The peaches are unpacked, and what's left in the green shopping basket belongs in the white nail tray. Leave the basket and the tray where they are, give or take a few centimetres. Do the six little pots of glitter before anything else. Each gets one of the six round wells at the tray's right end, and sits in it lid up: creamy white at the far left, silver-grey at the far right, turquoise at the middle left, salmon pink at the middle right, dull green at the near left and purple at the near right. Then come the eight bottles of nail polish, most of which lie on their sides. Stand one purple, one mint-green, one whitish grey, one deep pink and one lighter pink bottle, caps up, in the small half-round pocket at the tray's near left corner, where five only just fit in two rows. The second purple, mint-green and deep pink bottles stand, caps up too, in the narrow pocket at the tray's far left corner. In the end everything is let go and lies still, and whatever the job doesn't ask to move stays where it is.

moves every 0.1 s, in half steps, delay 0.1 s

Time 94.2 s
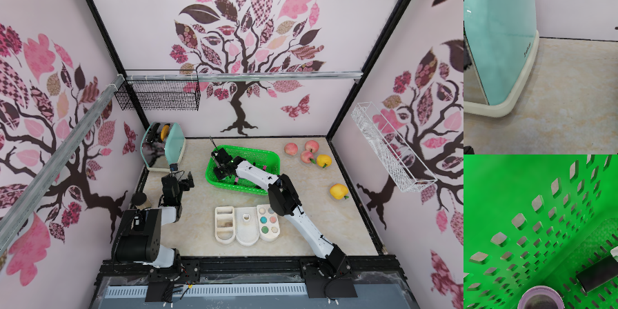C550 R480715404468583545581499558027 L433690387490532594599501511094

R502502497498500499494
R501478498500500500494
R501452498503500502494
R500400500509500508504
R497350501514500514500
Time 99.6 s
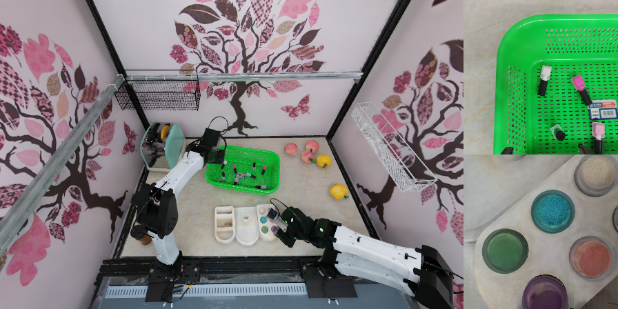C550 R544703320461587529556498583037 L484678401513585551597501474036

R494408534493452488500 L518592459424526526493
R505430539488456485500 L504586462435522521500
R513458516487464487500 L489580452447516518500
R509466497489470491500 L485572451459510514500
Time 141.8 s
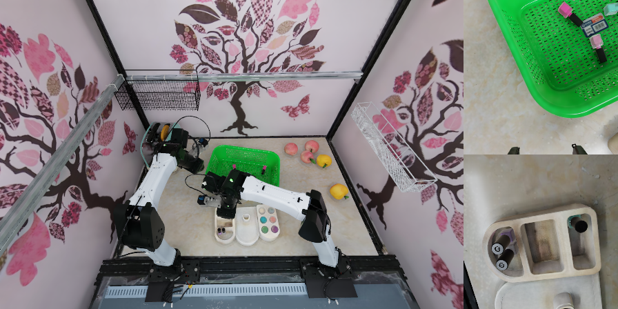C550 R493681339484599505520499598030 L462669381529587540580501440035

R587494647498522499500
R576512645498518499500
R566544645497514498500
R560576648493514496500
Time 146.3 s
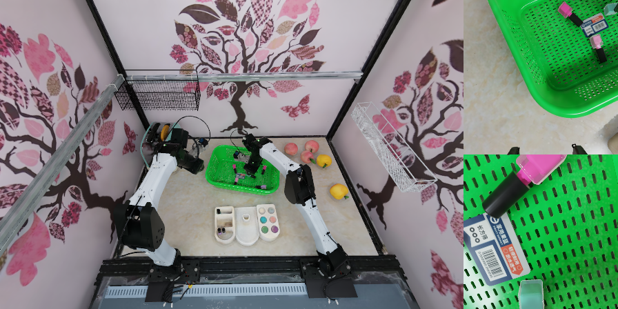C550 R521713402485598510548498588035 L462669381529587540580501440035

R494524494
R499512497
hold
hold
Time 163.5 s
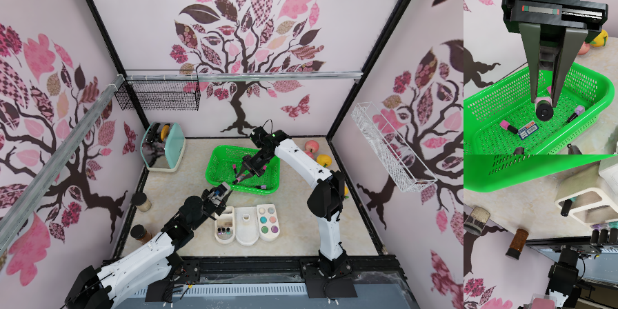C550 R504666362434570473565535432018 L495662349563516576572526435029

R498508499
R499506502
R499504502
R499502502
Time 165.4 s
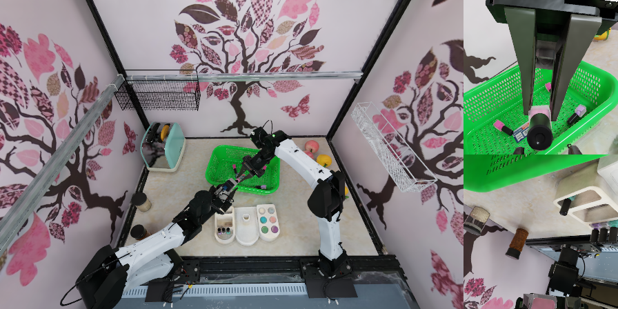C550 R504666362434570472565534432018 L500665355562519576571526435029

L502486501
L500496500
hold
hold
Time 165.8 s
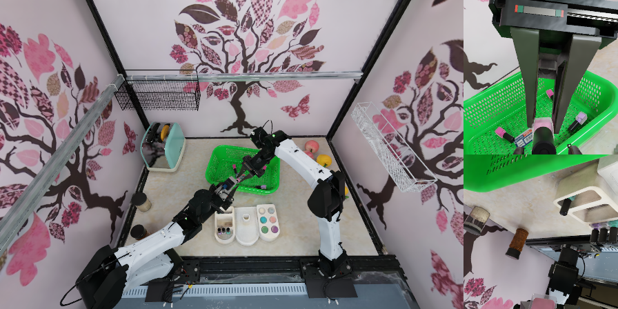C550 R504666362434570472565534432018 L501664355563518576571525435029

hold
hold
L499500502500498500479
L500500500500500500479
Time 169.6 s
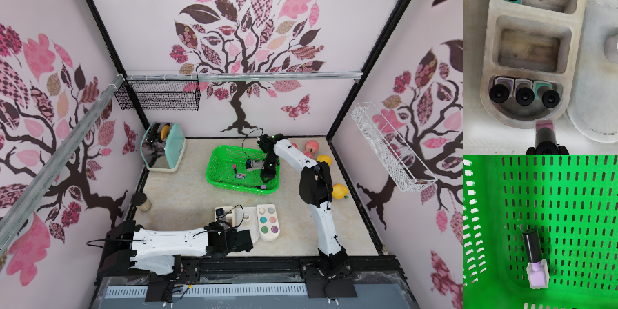C550 R539703383489598486516515597040 L493697314507590544598485516014

R503516481493496496500 L460516509505498521490
R503514481493498496500 L458516508505498521490
R503512485493498496500 L464514507504498519490
R501504491 L471510504503500514490
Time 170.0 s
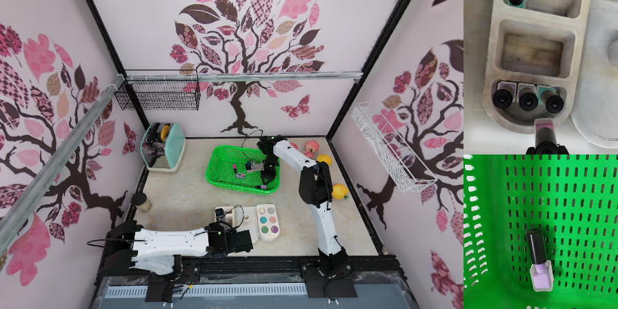C550 R540705382490598484515517597040 L490698314503589545598488516014

R501500496 L482504502501500510490
R502500497 L490502501
R502500497
hold
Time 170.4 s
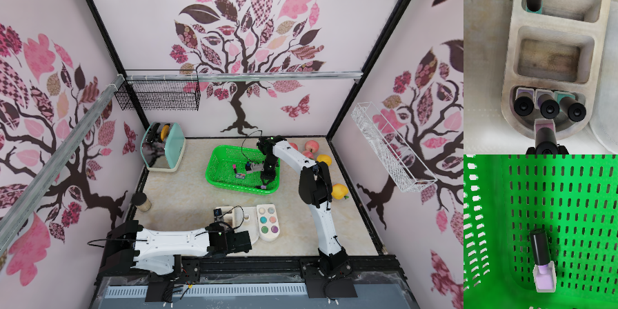C550 R540705381491598484515518597040 L488699315499589546598493516014

hold
L503498499
R499496502 L503498499
R499496502 L503498499
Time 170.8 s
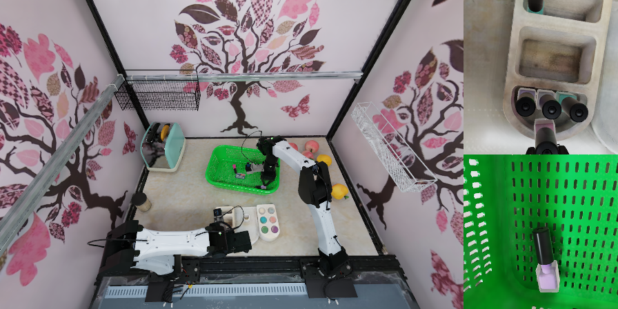C550 R540705381491598483515519597040 L488699315499589546598493516014

L504498498
L504498498
L503498499
L503498499
R497510505504486501500 L502504504503500502490
R494522508506472502500 L501510510506500509490
R496538507504472501500 L501508510507500507490
R497554505502478501500 L502502508506500502490
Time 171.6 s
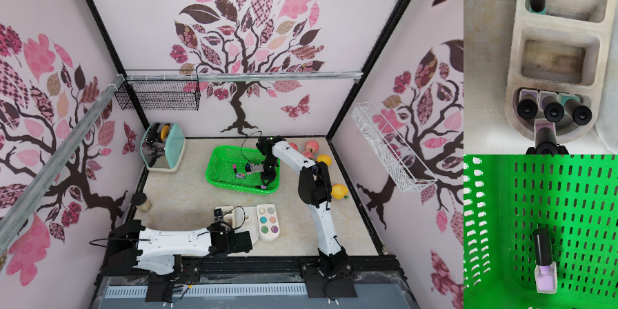C550 R539706382492598484507516598040 L487701315495588547599497516014

R503560499498486499500 L504496505
R506560494497492498500 L505496503
R505542496 L505496503
R503526499 L505496503
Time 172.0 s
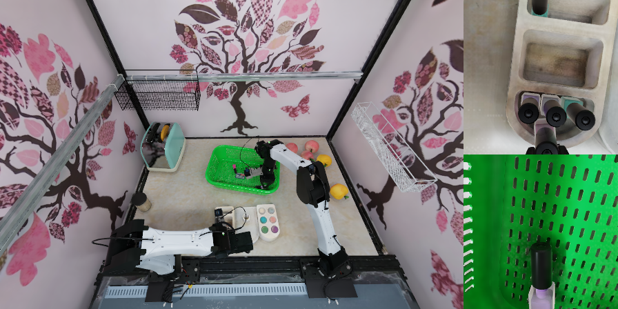C550 R540713381494598482501518598040 L487701316495588547599497516014

R502516501 L505496503
R501514498 L503496502
R502514497
R502514497
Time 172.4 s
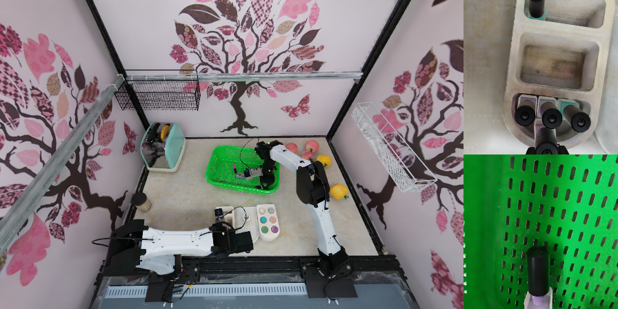C550 R539713381493598483501517599040 L488700316496587548599496516014

R502512497
R501508498
R501506498
hold
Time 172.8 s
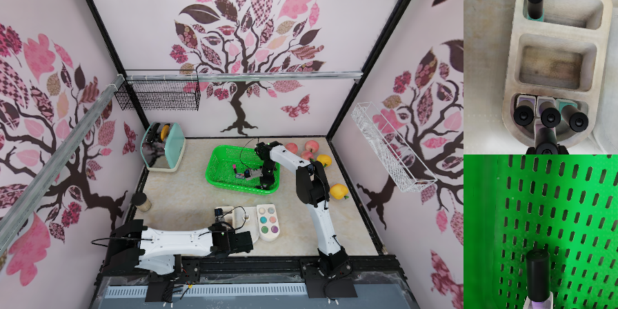C550 R540715381494598483501517598040 L488700316496587549599495516014

hold
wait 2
L500506500
L503510502501500503490
L502516501500500507490
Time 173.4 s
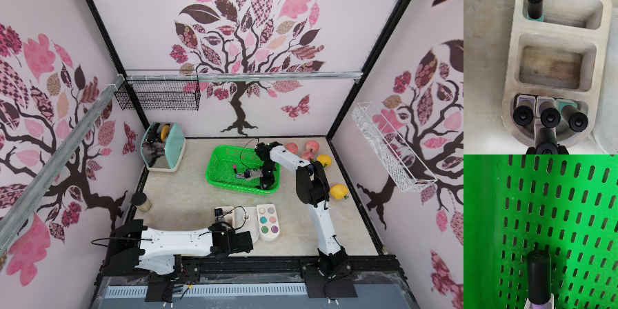C550 R540715381494598483501518598041 L488700316497587549599495516014

L499522502501500510490
L496524502501500513490
L493520503501500513490
L488516504501500513490
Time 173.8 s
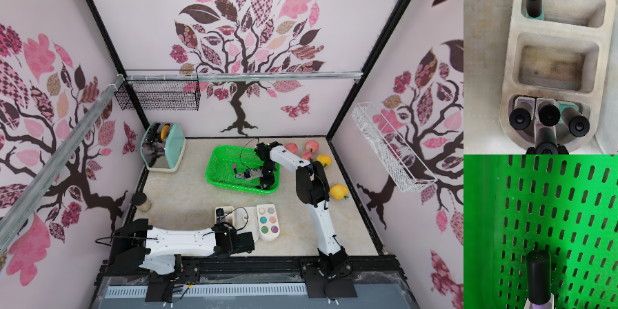C550 R540715381494598483501518598041 L488702317493587549599499516014

L483510503501500513490
L483508501501500513490
L481508499501500513490
L484506499501500510490
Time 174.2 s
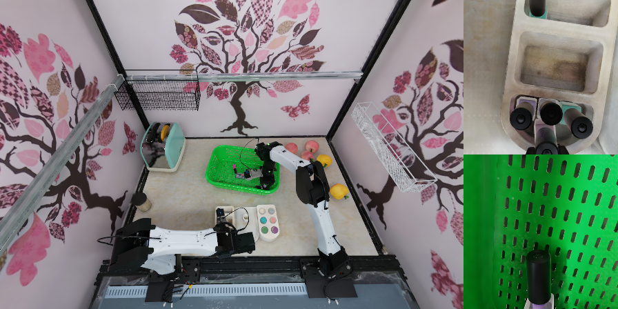C550 R540715381494598483501518598041 L488703317492586550599500516014

L488504499500500507490
L488506499498500506490
L488506499498500506490
L489506498498500506490
L489506498498500506490
L489506498498500506490
L489506498498500506490
L492504497
L494504498
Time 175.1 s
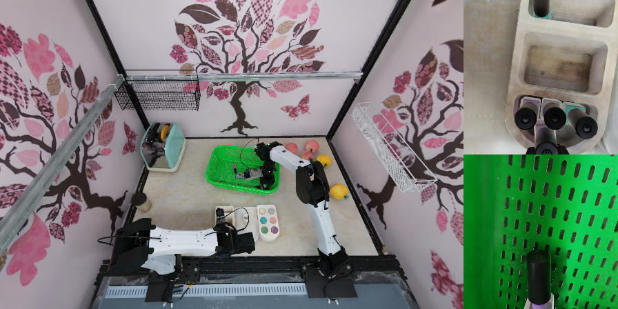C550 R540715381494598483501518598041 L487703317491586549599502516014

L496504499
L498504499
hold
hold
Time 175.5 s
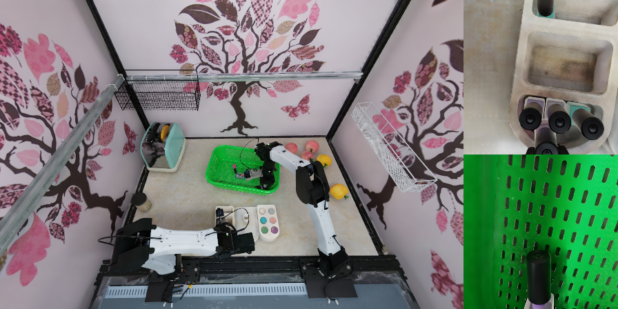C550 R540715381494598483501518598041 L486703317489586549599503516014

hold
hold
R500500500500500500469 L500500500500500500516
R500500500500500500469 L500500500500500500516
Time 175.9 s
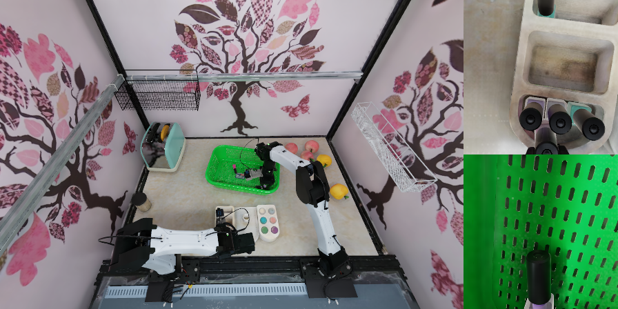C550 R540715381494598483501518598026 L486703317489586549599503516017

R502500494497500498484 L494500498498500503513
R505498489494500498493 L488500497498502506500
R504474486494500498493 L488482492494514513500
R504448486494498498493 L492464490489524517500
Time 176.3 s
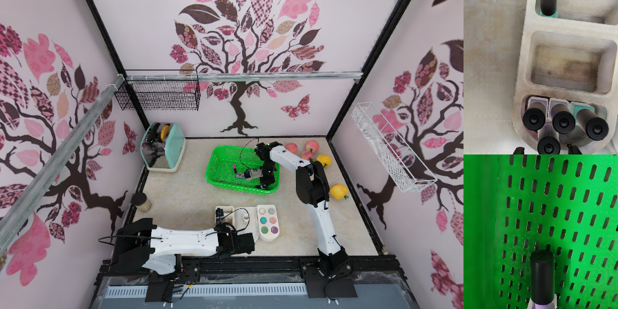C550 R540715380494598481501519598018 L485703317487586549599507514029

R487400494499492512490 L506430492482548517500
R472362503508486524490 L520400492478568512500
R446332488517474543490 L518390498477588509500
R429310469523462559490 L511398502477602509500
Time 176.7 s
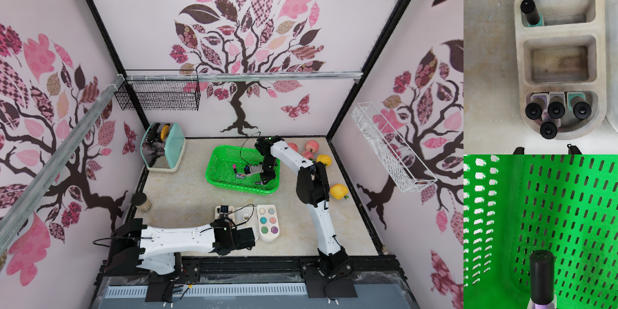C550 R537702382489598483494516598017 L487691317494589545598513487029

R396310443525446570490 L506414509486610510500
R368314431529434579490 L512422511492616509500
R350346419528422581490 L524422518504620505500
R345374411525414582490 L532418528514620500500
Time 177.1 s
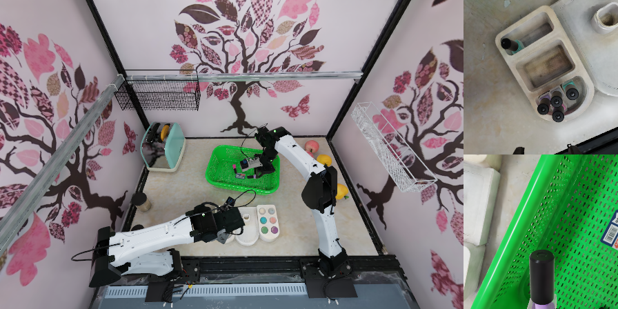C550 R521679373463592486463499593017 L485680320508592539579518442029

R375406428525422574490 L539414543528620497500
R403420447525434570490 L547410556538618494500
R434432465523452556490 L550406569554616495500
R451438472520466545490 L552402581565612496500
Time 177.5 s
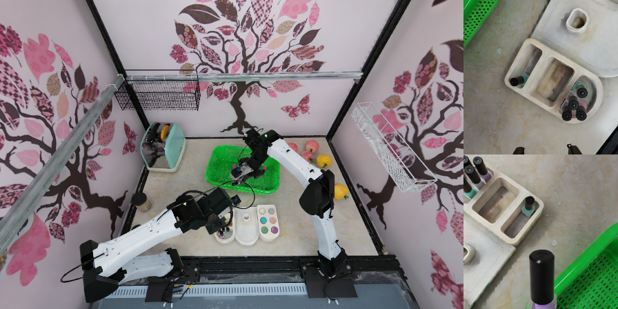C550 R505675363446580475436480574017 L485671328523589539540528413029

R468440483517480533490 L548400583578610502500
R477444484512488525490 L547398584588608506500
R485446490510494521490 L543406577596600511500
R490448493509498518490 L538418569600594516500
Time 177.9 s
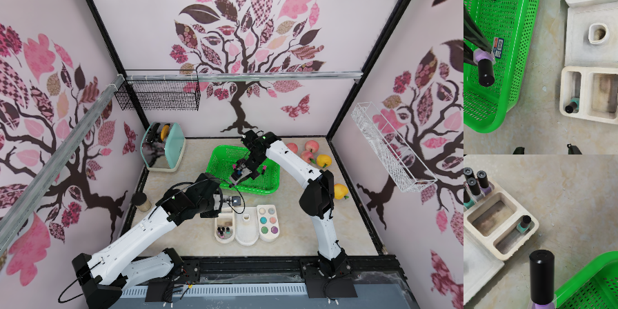C550 R501674362443577473432473568017 L486663340538577551494557418029

R493448493508498517490 L535438552591578515500
R493448493507498514490 L535444545583566512500
R494454494506498513490 L537454534566550506500
R495470497503500509490 L538458530552536498500
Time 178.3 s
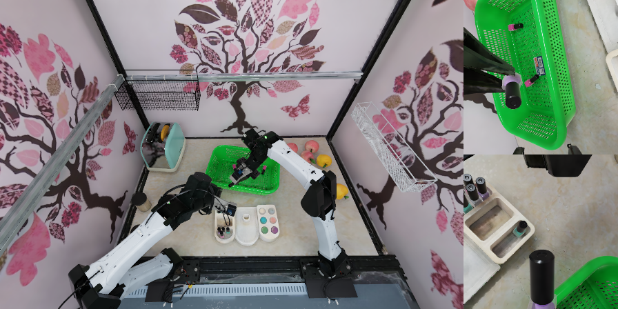C550 R501669361439575474433468567017 L487664345546566560461575447029

R496484502504500505490 L535454523537524491500
R498494503 L529450517527516485500
L525448512521512483500
L523452508517510482500
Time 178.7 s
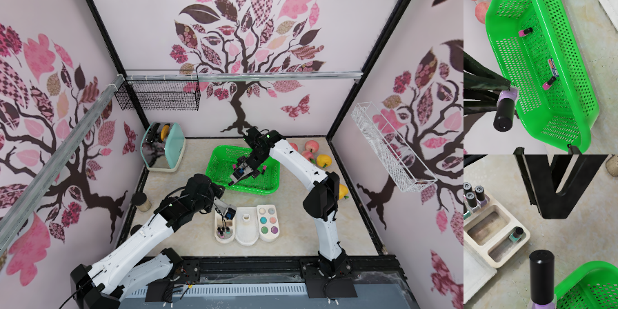C550 R501667361437574474433466566017 L488664347548562562455578458029

L522456507514508483500
R501504503 L520458506512506482500
R501504503 L517462507511506483500
R502506501 L514470504508504488500
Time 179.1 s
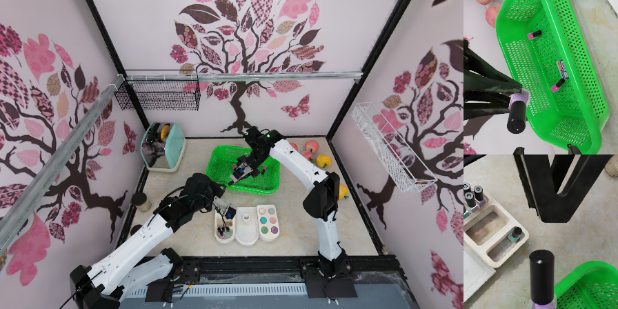C550 R501667361437574475433466566017 L490661348553557563457582462029

R502506501 L509482504504502493500
R502506501 L506492502
R502506501 L502496501
R502506501
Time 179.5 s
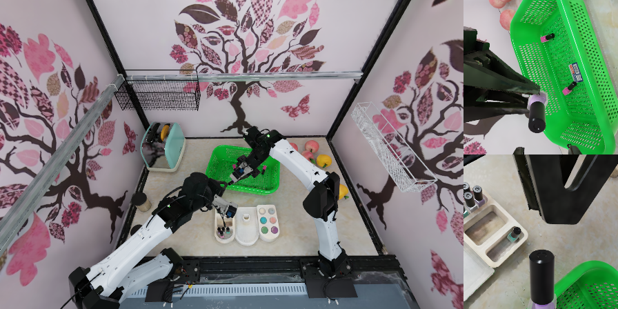C550 R500667361437574475433465566017 L491659348555554564460584464029

R502506501
R502506501
R502506501 L506500509
R502506501 L514500519
R502506501 L522504529499500502500
R500504500 L525502534
R500504500 L522502529503500499500
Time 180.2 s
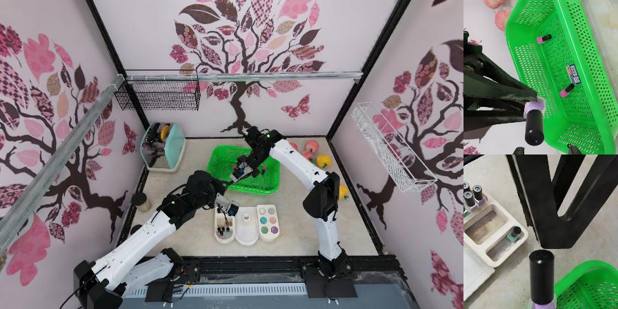C550 R501667361437574475433465566017 L493662351554557562458582462029

R500504500 L518504524503500499500
R500504500 L512498515
L508494510
L504492505
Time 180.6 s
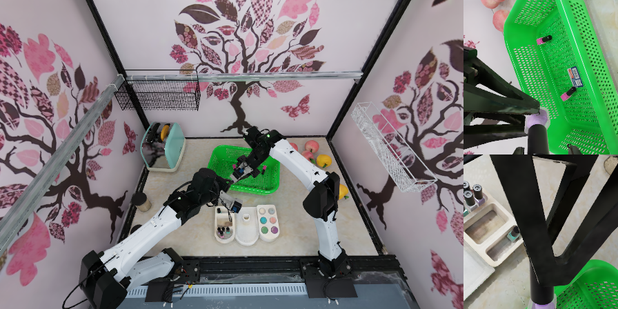C550 R501667361437574475433465566017 L495663354554557562458582462029

L502492504
L502494504
L502494504
L502494504
L501494503
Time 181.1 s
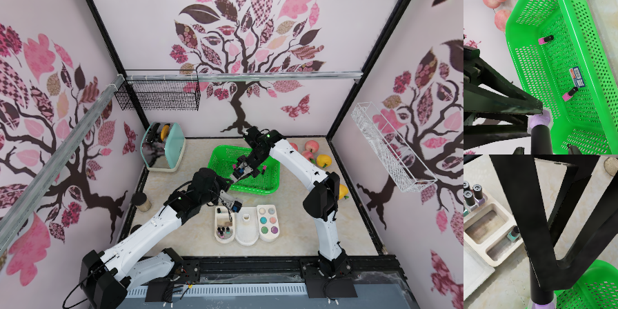C550 R501667361437574475433465566017 L496663354554556563458583462029

L499496502
hold
hold
hold
R500502500 L500500500500500500479
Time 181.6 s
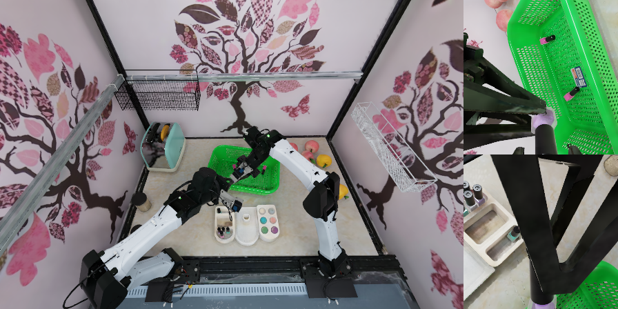C550 R501667361437574475433465566017 L496662354554556563458583463029

R500500500 L500500500500500500479
L500500500500500500489
L500500500500500500494
R499500502500500500515 L500500500500500500494
